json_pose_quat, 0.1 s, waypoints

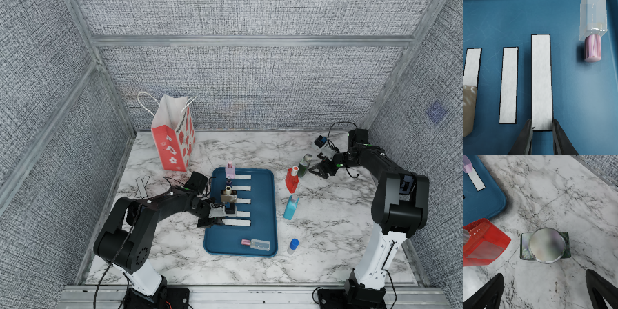R 476 -271 104, 42 56 -71, 80 -60 0, 85. L 256 109 41, 0 -59 -81, -100 6 -5, 22. Camera -119 58 896, 63 1 -78, 1 -100 -1
{"right": {"position": [0.476, -0.271, 0.104], "rotation": [0.170, -0.826, -0.416, -0.339], "gripper": 0.085}, "left": {"position": [0.256, 0.109, 0.041], "rotation": [0.209, 0.646, -0.698, 0.227], "gripper": 0.022}}

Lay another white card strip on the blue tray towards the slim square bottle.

{"right": {"position": [0.476, -0.271, 0.105], "rotation": [0.169, -0.826, -0.418, -0.339]}, "left": {"position": [0.243, 0.109, 0.027], "rotation": [0.230, 0.648, -0.696, 0.207], "gripper": 0.019}}
